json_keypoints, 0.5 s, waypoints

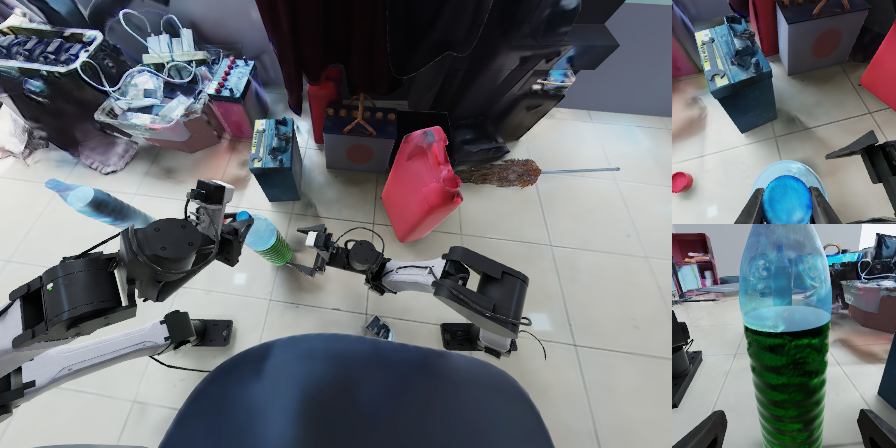R 218 107 158, 23 97 3, 97 -23 -1, 90. L 228 193 310, 76 -30 -58, -38 -93 -2, 29. Camera 51 -4 725, 38 1 -92, 1 -100 -1
{"right": {"points": [190.3, -9.3, 155.1, 164.0, 120.1, 158.7, 271.5, 94.9, 157.9]}, "left": {"points": [137.0, 229.0, 379.2, 218.9, 170.1, 309.7, 237.6, 215.6, 310.6]}}

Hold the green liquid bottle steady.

{"right": {"points": [189.5, -9.0, 155.1, 163.1, 120.4, 159.1, 270.6, 95.2, 157.6]}, "left": {"points": [161.1, 257.4, 375.7, 209.7, 171.1, 304.3, 243.0, 201.3, 304.8]}}
